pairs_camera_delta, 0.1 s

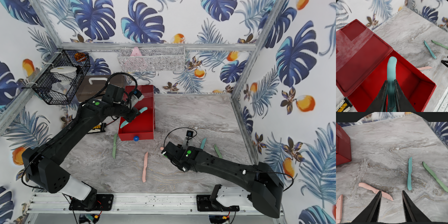R 95 191 791, 18 -8 98, 97 20 -16, 43. L -155 4 779, 47 9 88, 71 54 -44, 16. Camera 872, 0 -63 -78

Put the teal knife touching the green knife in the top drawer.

R: position x=+22 y=+2 z=+15 rotation rx=-0.8 ry=+0.9 rz=+2.7 grip=+1 | L: position x=+8 y=+3 z=+8 rotation rx=-0.5 ry=-0.8 rz=+0.5 grip=-16
